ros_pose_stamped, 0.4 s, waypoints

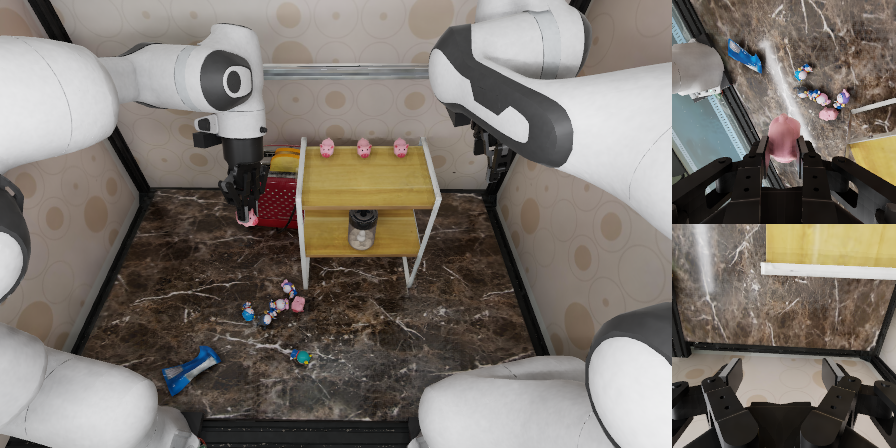R 410 -345 427, 0 -19 -98, 100 7 -1, 71. L 365 119 331, -42 2 -91, 83 -40 -39, 23. Camera -137 -69 892, 64 1 -77, 2 -100 0
right_pose: {position: {x: 0.4105, y: -0.3454, z: 0.4274}, orientation: {x: 0.679, y: 0.728, z: -0.068, w: 0.064}}
right_gripper: {position: 0.0709}
left_pose: {position: {x: 0.3648, y: 0.1185, z: 0.3308}, orientation: {x: -0.818, y: -0.534, z: 0.174, w: 0.127}}
left_gripper: {position: 0.0230}

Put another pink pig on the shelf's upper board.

right_pose: {position: {x: 0.4067, y: -0.3487, z: 0.4268}, orientation: {x: 0.679, y: 0.728, z: -0.068, w: 0.065}}
right_gripper: {position: 0.0712}
left_pose: {position: {x: 0.4535, y: 0.0474, z: 0.4232}, orientation: {x: -0.928, y: -0.327, z: 0.132, w: 0.121}}
left_gripper: {position: 0.0000}
